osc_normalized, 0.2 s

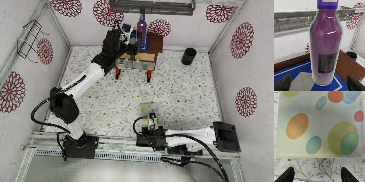R 86 -102 66, 53 8 -85, 12 -99 -1, 70. L 489 21 360, 84 -52 -16, -53 -85 -1, 84. Camera -122 -21 935, 46 1 -89, 5 -100 1

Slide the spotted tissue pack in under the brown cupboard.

[0.076, 0.009, -0.035, -0.013, -0.021, 0.084, -0.49, -0.139, 0.240, -0.139, 0.010, 0.043, 0.107, -0.82]
